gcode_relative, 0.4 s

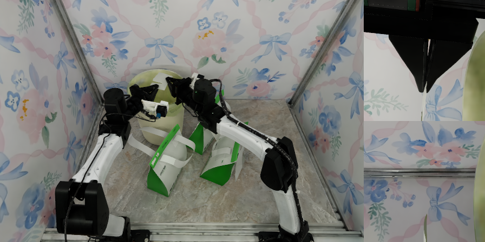R 488 142 386, 73 68 7, 3 7 -100, 0. L 441 190 386, 80 -60 3, 1 -4 -100, 1. Camera -143 84 899, 64 1 -77, 1 -100 0

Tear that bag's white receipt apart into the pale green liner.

T1 G91 G1 X9.6 Y-8.7 Z3.8 A0.3 B-0.2 C-0.6 S0.0
T2 G91 G1 X-2.3 Y9.7 Z7.2 A-4.9 B0.5 C1.4 S0.0
